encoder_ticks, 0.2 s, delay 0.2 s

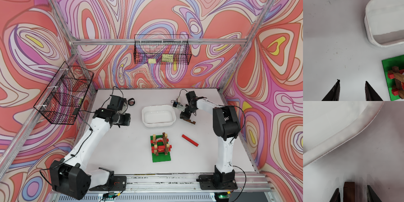R joints 11 124 88 -39 -16 -49, 443 -172 25, 18 31 -93, 89 -46 2, 34. L joints -16 74 68 -56 3 -10, 295 212 204, 44 -17 -88, -15 -98 12, 33. Camera -121 64 885, 64 0 -77, -1 -100 0
2177,3454,3044,1600,1868,1488,34,1870,2885,2823,1406,2081,1937,33

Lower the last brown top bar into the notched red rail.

2180,3457,3032,1599,1871,1495,34,1870,2885,2823,1406,2081,1937,34
